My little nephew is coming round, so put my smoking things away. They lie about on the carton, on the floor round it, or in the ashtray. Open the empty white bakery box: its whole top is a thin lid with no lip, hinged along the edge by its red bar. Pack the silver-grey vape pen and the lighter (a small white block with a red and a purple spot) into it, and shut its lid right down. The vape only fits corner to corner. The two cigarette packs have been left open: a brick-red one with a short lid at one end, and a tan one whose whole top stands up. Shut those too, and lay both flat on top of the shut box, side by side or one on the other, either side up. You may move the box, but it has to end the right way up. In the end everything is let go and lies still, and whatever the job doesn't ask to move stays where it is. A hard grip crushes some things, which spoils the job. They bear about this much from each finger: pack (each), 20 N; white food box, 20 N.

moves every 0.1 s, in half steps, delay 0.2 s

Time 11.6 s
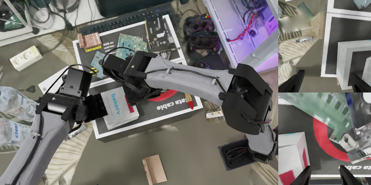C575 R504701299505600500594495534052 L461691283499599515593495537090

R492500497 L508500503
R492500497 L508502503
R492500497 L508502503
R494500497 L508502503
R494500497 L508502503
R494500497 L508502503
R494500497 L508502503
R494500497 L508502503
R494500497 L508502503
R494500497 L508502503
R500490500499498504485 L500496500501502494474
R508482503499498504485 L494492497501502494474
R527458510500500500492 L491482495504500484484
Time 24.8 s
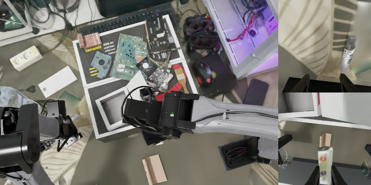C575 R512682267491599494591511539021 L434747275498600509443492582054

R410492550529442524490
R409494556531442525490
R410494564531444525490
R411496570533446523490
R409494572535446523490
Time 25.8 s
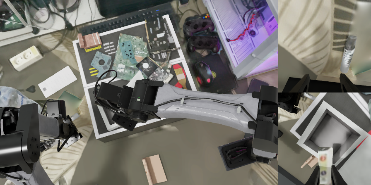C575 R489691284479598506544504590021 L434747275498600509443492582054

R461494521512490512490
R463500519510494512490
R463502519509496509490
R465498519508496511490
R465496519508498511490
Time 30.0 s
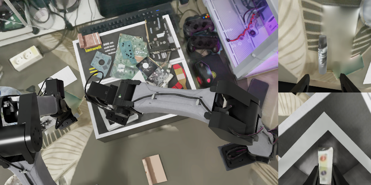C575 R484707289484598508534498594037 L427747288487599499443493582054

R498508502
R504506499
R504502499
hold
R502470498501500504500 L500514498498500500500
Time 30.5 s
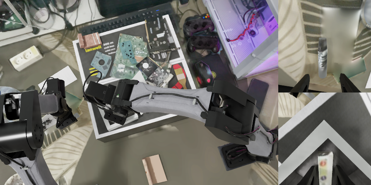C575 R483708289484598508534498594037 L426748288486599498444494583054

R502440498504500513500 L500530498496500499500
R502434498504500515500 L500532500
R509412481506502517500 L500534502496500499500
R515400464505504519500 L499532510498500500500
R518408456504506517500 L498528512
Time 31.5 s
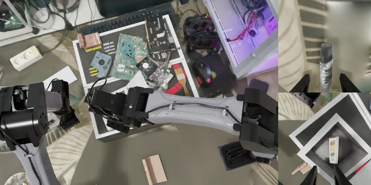C575 R486696278478597511536498593028 L427759287487599490444501583054

R533504422493524503495 L500508502
R529512427493524505492 L499504504
R522518432493526507495 L499502506
R515526436493524507493 L499502506502500500460
R511532437493524509495 L499502506502500500460
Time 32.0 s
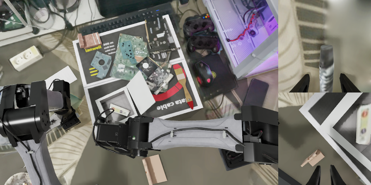C575 R493702264485598509542498591017 L427761287487599489444502583054

R511542441491524507494 L499502504502500500479
R512552441489524505500 L500502502502498500492
R511562441490524503500 L500502502502498500492
R515574438488522500500 L500502502502498500492
R520578434486522498500 L500486502
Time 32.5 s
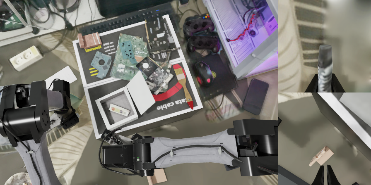C575 R496710253485599507551501586007 L426760287487599489444502583022

R520576434484522498500 L500468502
R518572432482522497493 L500446502
R518572432482522497493 L500424502
R520576434483520493500 L500416500
R521580436485520492500 L502424498
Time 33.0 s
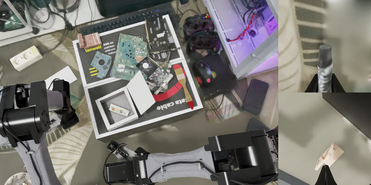C575 R498724243489599505559502581000 L426759288487599490444501583022

R519584452487516490500 L504448486
R513584464492514489500 L505468477492500497490
R502554474491512493500 L512454475492506497490
R493524479492508499500 L517432478496512497490
R493498479492506503500 L525408481499520496490
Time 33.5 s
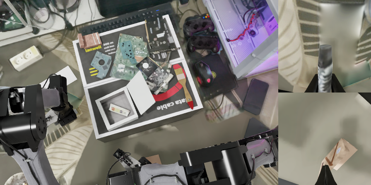C575 R502743236498600503565499576000 L426751289486599491445500583022

R495494481493506503500 L528394486501526496490
R501494482493504503500 L529392484501528494490
R501494482494504501500 L528396474499528492490
R502496484494504501500 L525398463497530492490
R504496488 L528400462497530490490
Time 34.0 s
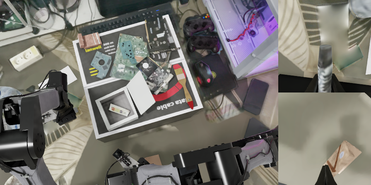C575 R501743235497600502567501575000 L430735290485599497457497590022

R503496494 L530402462498530488490
R502496498 L532402462500530486490
R504496501 L534404460500530484490
R504496503 L538406459500532484490
R504496503 L546410460500532484490
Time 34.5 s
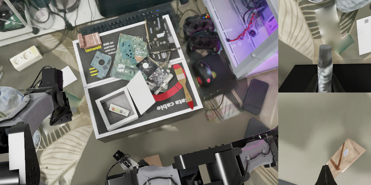C575 R501743233497600500568502573000 L433719288487599502472494596022

R500494502 L554414463500532486490
R496494499 L561416468502530486490
R496494499 L564416475504530488490
R496494499 L571416486506528489490
R496494499 L573416496509526491490
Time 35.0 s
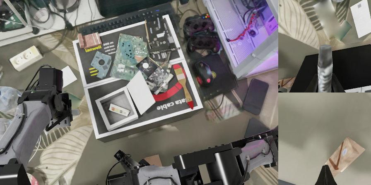C575 R502744233497600500568502573000 L440705284492600506490493599022

R496494499 L579424501509524491490
L581430501509522493490
L583436502511520494490
L582440504511516495490
L582446506512514498490
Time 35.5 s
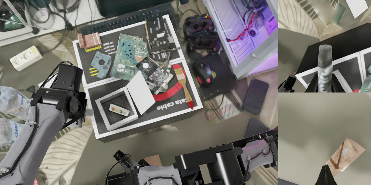C575 R501743233497600500568503573000 L455695285495599510510491599022

L579448509514512498490
L577458511514512502490
L573466512512510504490
L547476511508504503490
L539488510505502505490
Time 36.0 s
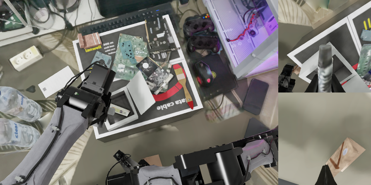C575 R501743233497600500568503573000 L473689287497599517526484595022

L535492509503502505490
L541492510505504505490
L531488509
L513494508502498502490
L505500509500494502490
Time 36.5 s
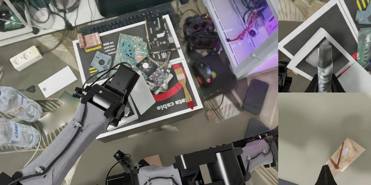C575 R501743233497600500568503573000 L484690288495598518535485592022

L503506508497496504490
L503506505
L505500505500496502490
L505498505500496502490
L507500507
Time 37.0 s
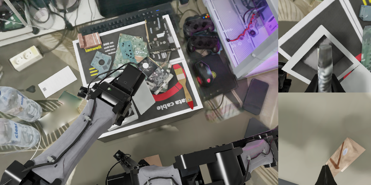C575 R501743233497600500568503573000 L484694288492599515535489593022

L505500505500496502490
L503494505
L503488507
L501484506
L501482506
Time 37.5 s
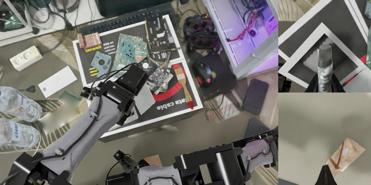C575 R501743233497600500568503573000 L485696288490599513536492593022

L500486502
L498490500
L498492498
L498492498
L500492500
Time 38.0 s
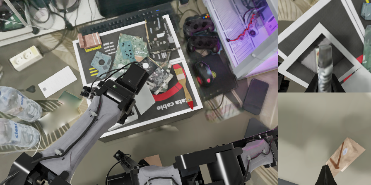C575 R501743233497600500568503573000 L485695289490599514534491594022

L500492500
L500492500
L502494502
L502494502
L502494502
L502494502
L500496500
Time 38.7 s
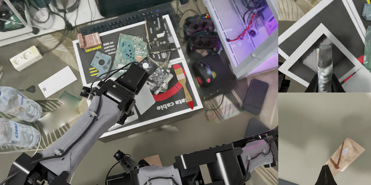C575 R501743233497600500568503573000 L485695289490599513534491594022

hold
hold
hold
hold
R500518498500498498500 L496504499
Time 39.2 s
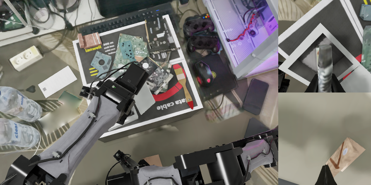C575 R501743233497600500568503573000 L485694289490598514534490594022

R499538496501498494500 L490506497498502502490
R505552497501500490500 L490506497
R520570499504500484500 L492506497
R549566509505500480500 L492506497
R562550515505500480500 L492506497
R566534518505500482500 L492510497
R576530521505500480500 L492516497493502503490
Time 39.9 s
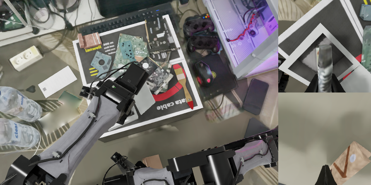C575 R500747232498600500567501574000 L485694289490598514534490594022

R572528522505500480500 L493522495493502503490
R566524522505502482500 L495526495491502505490
R562526521504502484500 L495532495491502505490
R564532521505502482500 L495538495489502506490
R560536519505502482500 L495544495487502508490
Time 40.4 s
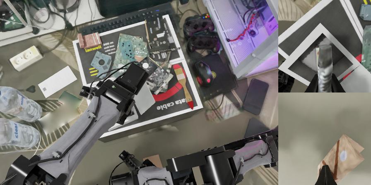C575 R508750234506600502567495574000 L485694289490598514534490594022

R554542518505502482500 L495548495485502508490
R564546521505502479500 L495548495485502508490
R573552525505502477500 L496546497487502508490
R577552523506502475500 L496544499487502506490
R579550524506502475500 L498544500487502506490
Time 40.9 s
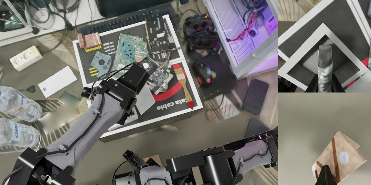C575 R512752235509600503567492574000 L485698288488599510534494594022

R568542522505502479500 L498536500489502505490
R560536519505502480500 L498532500491502505490
R554532518503502482500 L498526500493502503515
R552532518502502484500 L498524500493502503515
R552532518502502484500 L498524500493502503511
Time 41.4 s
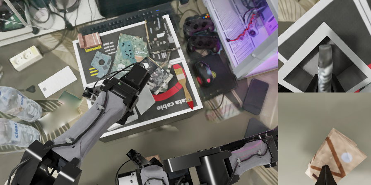C575 R516754236513599504566488574000 L485701288486599507534498594025

R552532518504502484500 L498524500493502503500
R540528516504502486500 L498522502493500503500
R523516509501500492500 L500514502
R515510506 L499504504
R515510506
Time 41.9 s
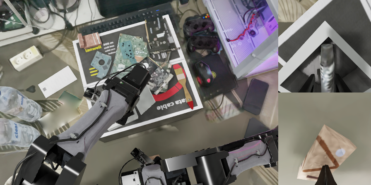C575 R520757237518598504566484573000 L485704288484599504535502594035

R513510506 L500480502507500495500
R513510506 L500460502511500492500
R513486506 L502434502520500489500
R513464506 L502408502527502484500
R519438511506502501500 L493410509527514482500
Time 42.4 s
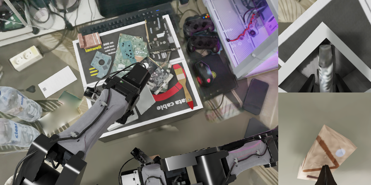C575 R520757237519598504566485573000 L485702289486599507535498594035

R522410515507502505500 L484426516523526483500
R511388520512504518500 L476462525514540488506
R479378521515506535500 L481486534510550489506
R476380529518508541500 L489498537510558489506
R479390533518510543500 L494498540510562487500
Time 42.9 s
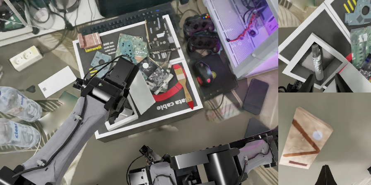C575 R530747240520598506566482573000 L480688294495598520546484587040

R480398540516512545500 L498500542512564488505
R474402543514514546500 L499500546514564488500
R469404550511518548500 L501502549516566488505
R466406556509518550500 L503504553518566488500
R467408560507518548500 L504500559520566489505
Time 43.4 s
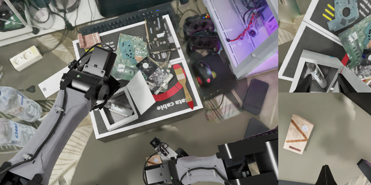C575 R535731247506599512573487568000 L475688301505597524572480567047

R467410564506518545500 L507494564524564487500
R464410566504514543500 L508488568528564486505
R470410566504512541500 L508484570530564486500
R475412565503506537500 L508484570530564488505
R481412564502504531500 L508484572532564488500
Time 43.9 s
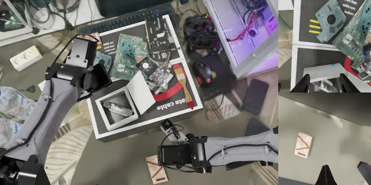C575 R535719258489599513582502557000 L470690308515596525588475541054

R481414560500500526500 L506484570534564489506
R480414556500496526500 L504484567536562489500
R470406552500492526500 L504484567538562489505
R456396552502490529500 L506482570538562487500
R448388553506488531500 L506480570540562488505
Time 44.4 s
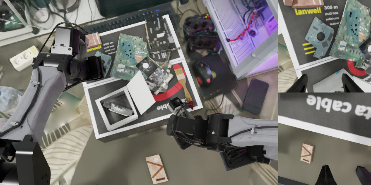C575 R536708273480597513586511549000 L465691318528592529595470504062

R448388551508488529500 L506480570542560490500
R453386548510486528500 L507480566544560490505
R450384549510486526500 L506480568544560490500
R450382549512484526500 L504480567546558490505
R450382549515484524500 L503480567546558490500
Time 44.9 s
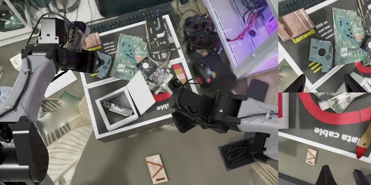C575 R532694283473595513584517551000 L461691328539586532590471469069

R451386546515482522500 L505480563546556490500
R453390546513482520500 L505478563548556491500
R453394546514482518500 L506480557548554491500
R453392546516484518500 L504480555548554491500
R443422542516484518500 L502482555548552491500
